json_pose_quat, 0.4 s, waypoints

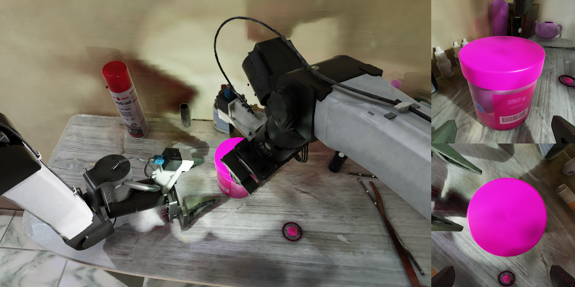R 284 -147 140, 22 22 -95, 71 -70 0, 91. L 290 -55 56, 40 -90 -18, -91 -41 2, 92. Camera 3 -113 595, 57 7 -82, 7 -100 -4
{"right": {"position": [0.284, -0.147, 0.140], "rotation": [0.060, -0.911, -0.382, -0.144], "gripper": 0.091}, "left": {"position": [0.290, -0.055, 0.056], "rotation": [0.357, 0.646, -0.412, 0.534], "gripper": 0.092}}

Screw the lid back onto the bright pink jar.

{"right": {"position": [0.287, -0.148, 0.150], "rotation": [0.060, -0.909, -0.382, -0.158], "gripper": 0.092}, "left": {"position": [0.289, -0.053, 0.060], "rotation": [0.358, 0.643, -0.414, 0.536]}}
